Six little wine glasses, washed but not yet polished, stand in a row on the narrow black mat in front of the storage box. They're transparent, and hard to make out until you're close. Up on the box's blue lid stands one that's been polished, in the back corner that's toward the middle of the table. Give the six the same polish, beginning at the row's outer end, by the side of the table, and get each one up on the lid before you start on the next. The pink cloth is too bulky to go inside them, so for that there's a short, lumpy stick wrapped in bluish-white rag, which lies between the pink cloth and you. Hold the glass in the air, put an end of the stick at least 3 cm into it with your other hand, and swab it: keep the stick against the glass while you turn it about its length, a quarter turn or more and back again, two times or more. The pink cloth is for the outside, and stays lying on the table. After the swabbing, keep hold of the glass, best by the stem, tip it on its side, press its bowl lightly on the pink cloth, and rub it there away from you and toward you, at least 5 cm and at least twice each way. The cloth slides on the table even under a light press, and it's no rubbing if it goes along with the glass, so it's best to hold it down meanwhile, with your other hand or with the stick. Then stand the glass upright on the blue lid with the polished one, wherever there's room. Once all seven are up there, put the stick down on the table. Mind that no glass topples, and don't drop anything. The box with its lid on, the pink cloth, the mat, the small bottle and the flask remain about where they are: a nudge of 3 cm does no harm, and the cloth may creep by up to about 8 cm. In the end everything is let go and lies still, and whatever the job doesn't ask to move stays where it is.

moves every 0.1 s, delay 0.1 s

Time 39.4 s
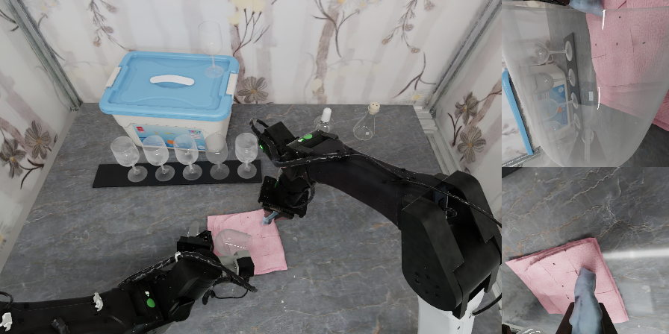C554 R510663338474597497594524478021 L475659324514550586492587451007

R508513492495500495490 L492510496499500505494
R508513492495500495490 L495505498499500503494
R508513492495500495490 L497502500
R508513491495500495490
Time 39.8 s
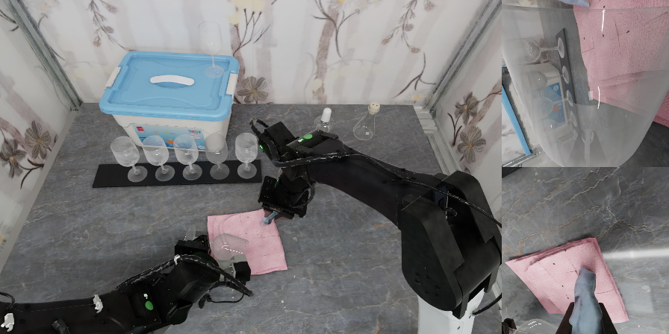C554 R510663338474597497594524478021 L473662323513552585489586449007

R508513491495500495490
R509513492495500495490
R509508491496500496490 L496496502500499499494
R509503490497500497490 L493491503500499497494
R510488488500500499490 L483480507500498491494
R511474487504500501490 L475469511499498486494
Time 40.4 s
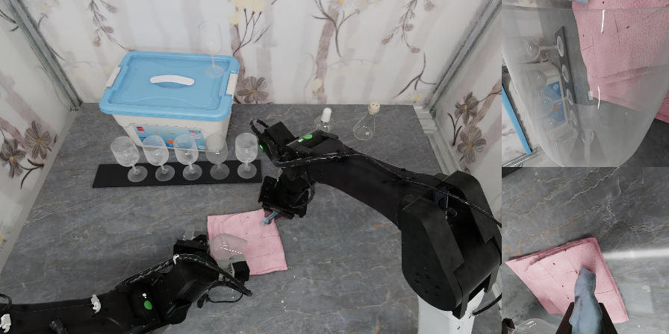C554 R510662338474597497594525478021 L470660324512551585491586449007

R511458485508500504490 L468462514498499481494
R509443488512500508490 L468462513496501478494
R505434488520500514490 L470469512494503477494
R503433485524500519490 L476474510493505477494
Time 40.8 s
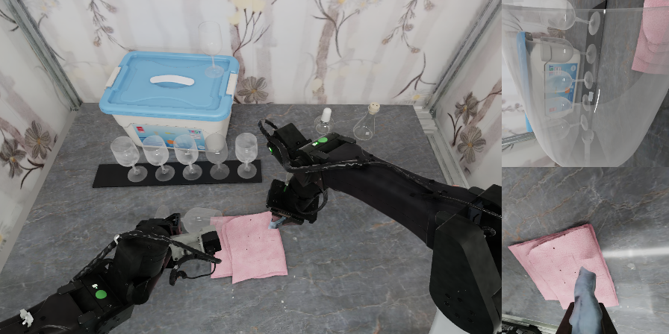C554 R514652332471596503593529479021 L455646331513546588516586452007

R502441478527499522490 L482474511493507475494
R497445478530499525490 L487468513495508473494
R493446478532499528490 L487461515498508470494
R491443479534499531490 L488458515499508468494
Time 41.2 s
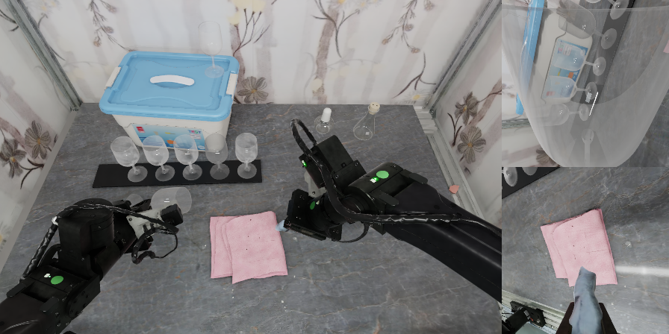C554 R519642322458588521588545488021 L443641336518549585534578448007

R490442483533499531490 L486455516500507466494
R490441486532500530490 L484454518499507465494
R489448493525500525490 L479449521499507462494
R490455498520501520490 L475445524500506459494
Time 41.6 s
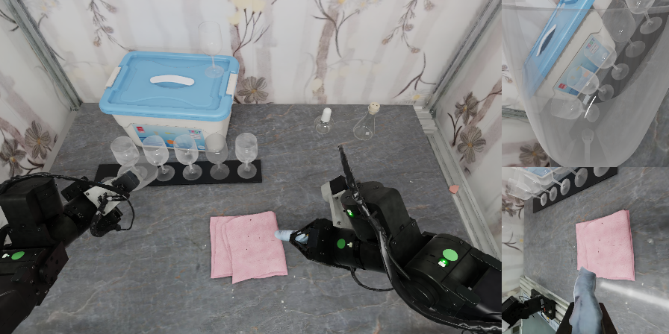C554 R519631311437566541574567507021 L429630344528543586561561449007

R491463504514502515490 L476441538500506456494
R492471505510502511490 L479440551501505454494
R494474506508502509490 L494447570502505459494
R495476505508501509490 L506453581503504465494
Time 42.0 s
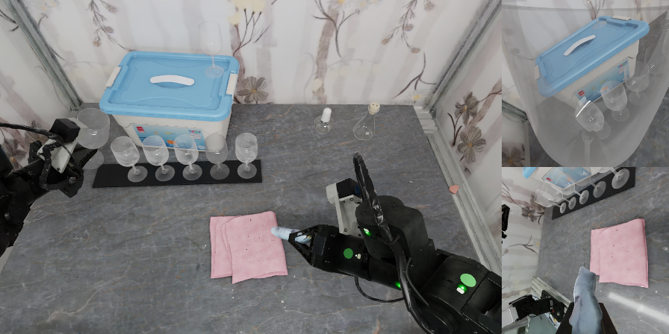C554 R518628311434559546570570511021 L417618361539533586582529451007

R495476504507501508490 L521464587504504474494
R495477504507501508490 L531470591505504480494
R496478504506501507490 L533476591506501485494
R496483503505500505490 L529479592506499488494
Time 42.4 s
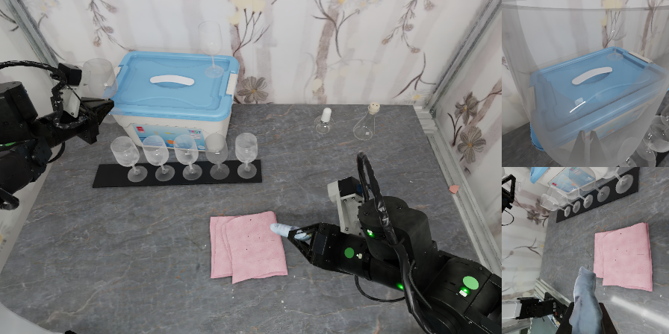C554 R517625312432555548567573513021 L425615391548526584585509448007

R498490502503500503490 L524480588505497489494
R498494501 L521481583505497490494
R499496500 L519485573504497491494
R500498500 L518491565502498492494
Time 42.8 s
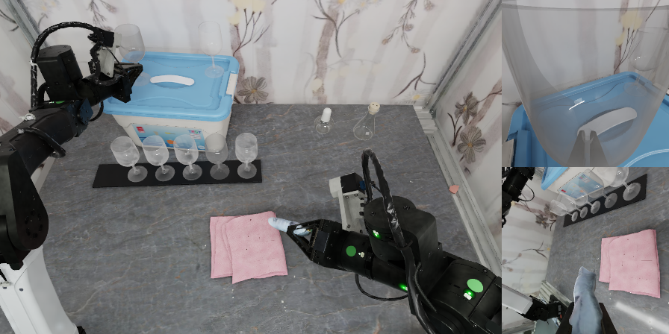C554 R517623312430552550566574515021 L434613420548518586587504450007

R500498500 L517506552499499493494
L515519542498499494494
L511523526497500495494
L508520516498500497494
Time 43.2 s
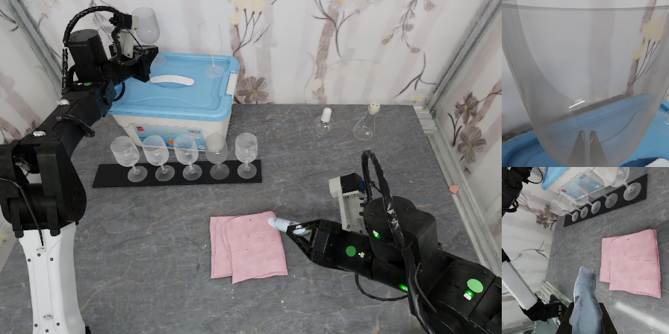C554 R517623312430552550565574515021 L439618435548516587588500452007

L505511507
L503502503
L503498502503501498494
L503498502503501499494
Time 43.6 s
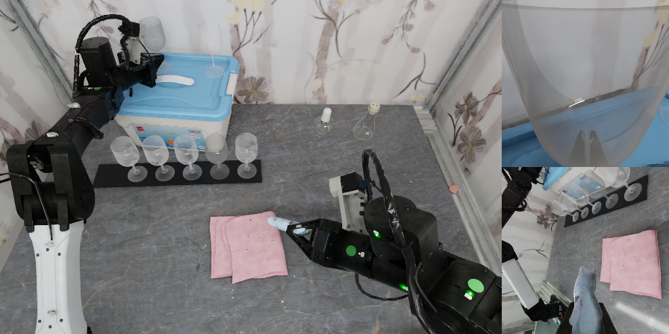C554 R517622312430551550565574515021 L439623437547518587588498453007

L504499501502502499494
L504499501502502499494
L504499501502502499494
L504499501502502499494
L504499501502502499494
L504498501502502499494
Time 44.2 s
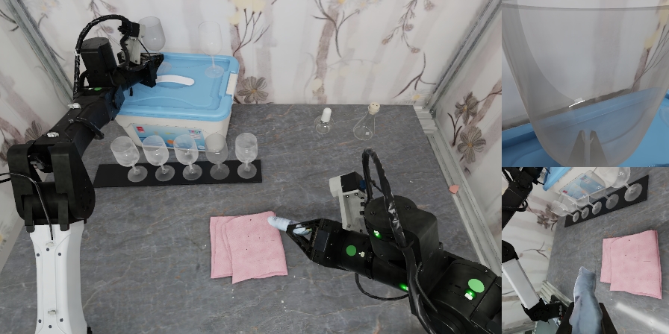C554 R517622312430551550565574515021 L439623437546517587588498453007

L504498500
L503498499
L503498499
L501498499
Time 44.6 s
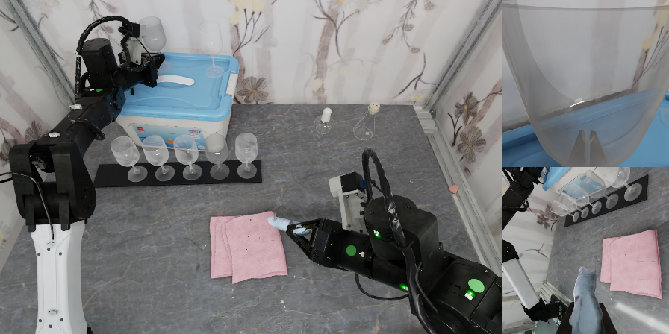C554 R517622312430551550565574515021 L440623437548516586588498452007

hold
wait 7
L500502500
L500506500
L500506500500500500527
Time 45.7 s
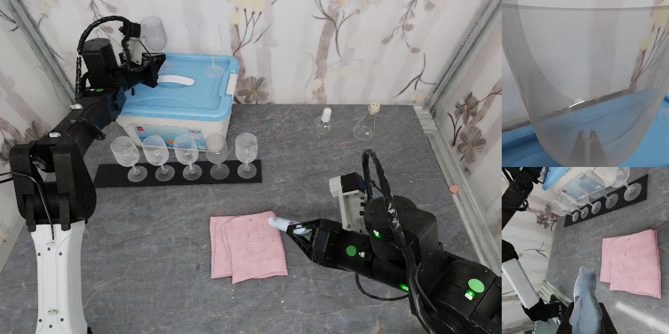C554 R517622312430552550565574515021 L440622437548515586587498451007

L499507500500500500527
L499507500499500500520
L500510500
L500512499497500500500
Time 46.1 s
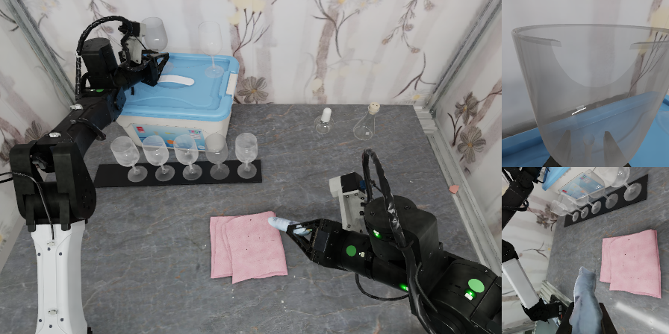C554 R517622312430552550565574515021 L440621437548513587587499451032

L500512499497500500500
L500508499497500500500
L500502500
L497498495
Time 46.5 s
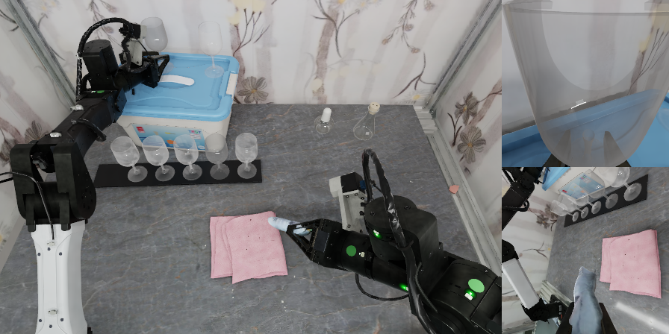C554 R517622312430552550565574515021 L440623437548514586587499451032

L495497491
L490493480
L485483469
L476475456
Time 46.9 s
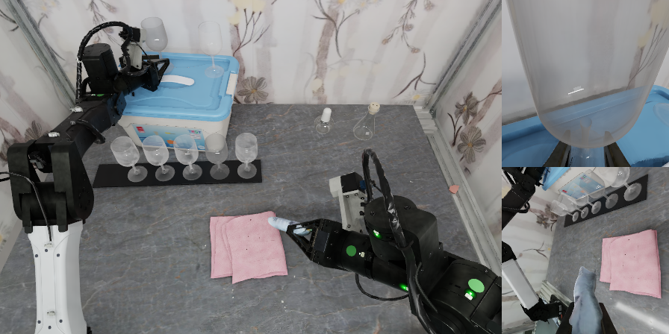C554 R517622312430552550565574515021 L439625433549516586587496451032

L469467449
L465459437503499501500
L465451428506499502500
L476453418507499503500
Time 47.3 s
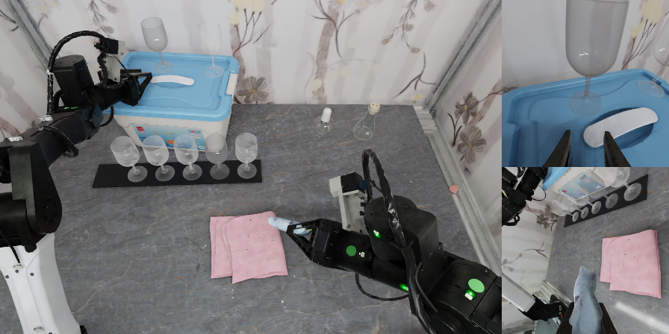C554 R517622312430552550565574515021 L428622414547521586588491454032

L486457414508499504500
L495470410506499504500
L499480409505498504500
L496491409503496504500
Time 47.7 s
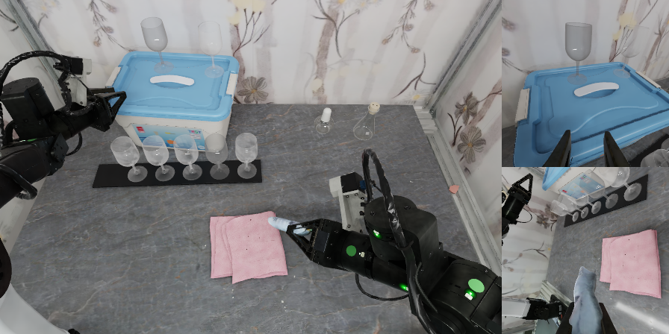C554 R517622312430552550565574515021 L424615385545520587589493456032

L494499410503495504500
L489520425502494504500
L486542439500494504500
L484556465499495504500
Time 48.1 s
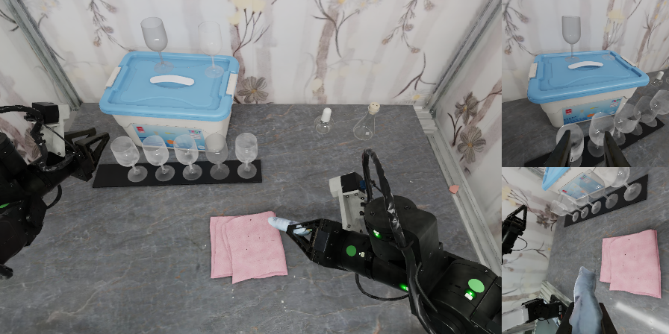C554 R517622312430552550565574515021 L421621358538521590593495463032

L484558483499496504500
L486545499503497505500
L487537505505497505500
L489530510507498505500
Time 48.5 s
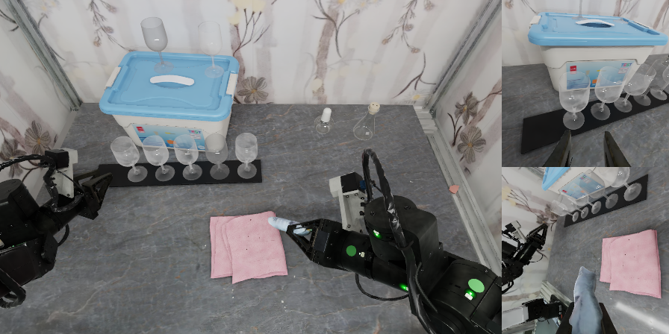C554 R517622312430552550565574515021 L417644353534529589594490467032

L489525513508497505500
L491523517509497505500
L493522519509496504500
L496520523509496503500
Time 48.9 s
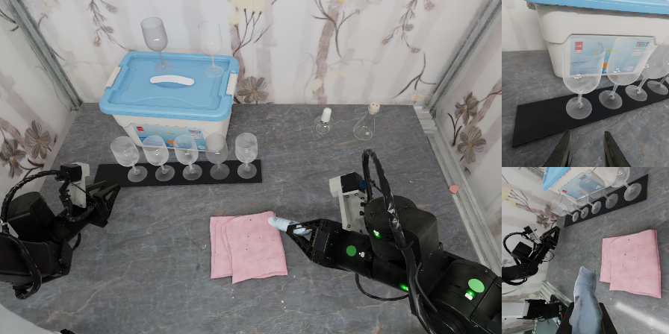C554 R517622312430552550565574515021 L415659356533529590594491469032

L498517527510496501500
L498506528511496501500
L496498526511496501500
L495489517509496502500
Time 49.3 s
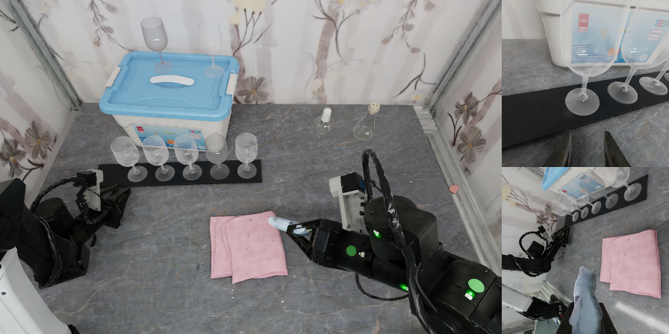C554 R517622312430552550565574515021 L416668362532526591595490469032

L495487511507497502500
L495490506504497502500
L496493505503498501500
L497495505502498501500
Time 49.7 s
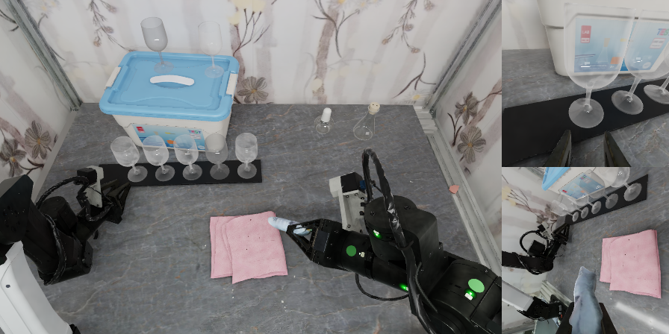C554 R517622312430552550565574515021 L416666364531522593595493470032

L497495504
L497497504
L498498502
L499498502
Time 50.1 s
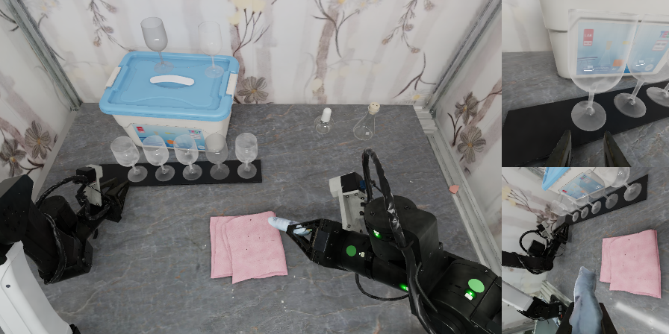C554 R517622312430552550565574515021 L415666365529521593596494471032

hold
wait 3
L502500504
L504500508501502500500
L508502518502503501500
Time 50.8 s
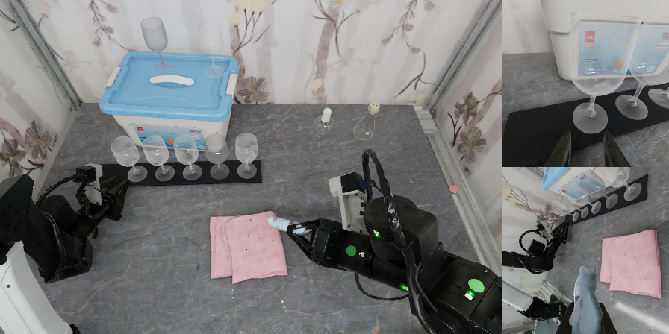C554 R517622312430552550565574515021 L416664366530520593596495471032

L511506525502505501500
L513510527502505500500
L512511525501505500500
L509511517501504500500
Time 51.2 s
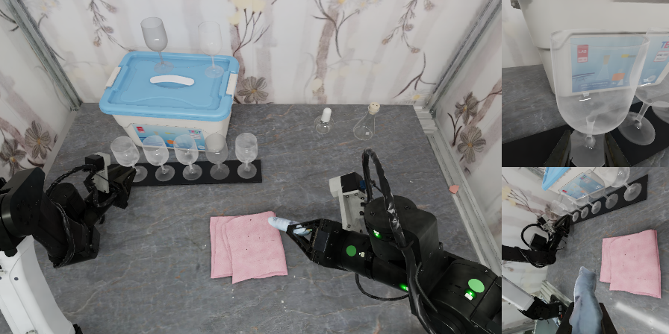C554 R517622312430552550565574515021 L419664375535515593594498465032

L506509512
L503509505
L502508501
L501508499
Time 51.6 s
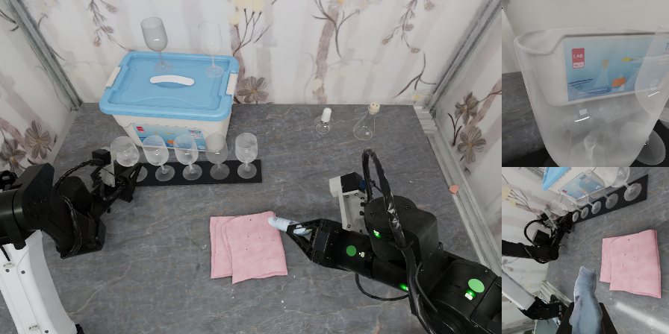C554 R517622312430552550565574515021 L421664379536513592593499464032

L501509499
L501509499
L500508499
L500507499
L500505499
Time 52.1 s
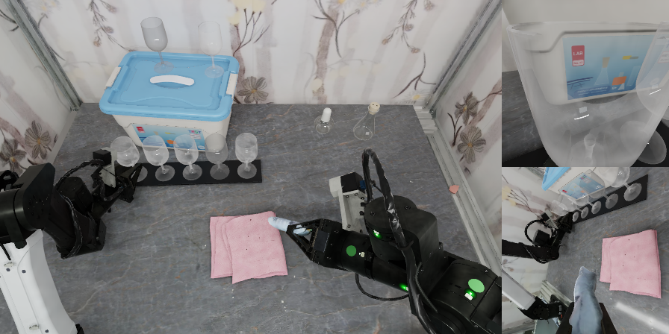C554 R517622312430552550565574515021 L421665379536514592593499463032

L500503499
L500502499
hold
hold
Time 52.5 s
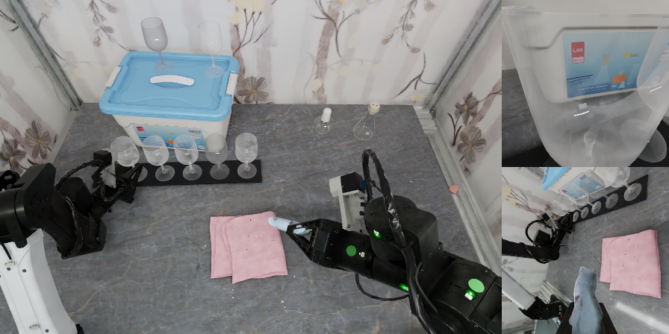C554 R517622312430552550565574515021 L421666378536514592593498464032

L500501500500500500468
L500501500500500500468
L500501500500500500487
L500501499500500500494
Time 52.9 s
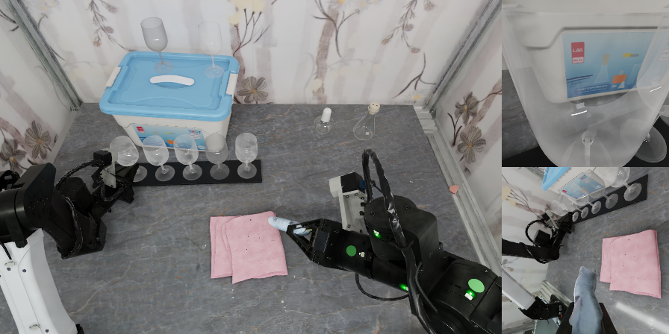C554 R517622312430552550565574515021 L421666378536514592593498463007

L500501499500500500494
L500501500500500500494
L500496498
L499490496
L497479487498503503494
L495469478497505506494
L494466473498507510494
L493469473500508512494
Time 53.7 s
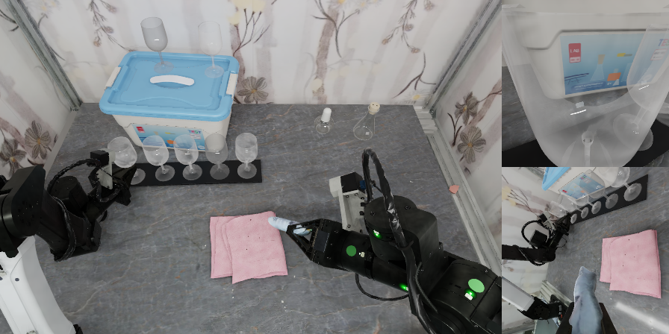C554 R517622312430551550565574515021 L419660374538518591592499462007

L497482471498511514494
L501491468496512514494
L505492467497514516494
L509491467498515517494
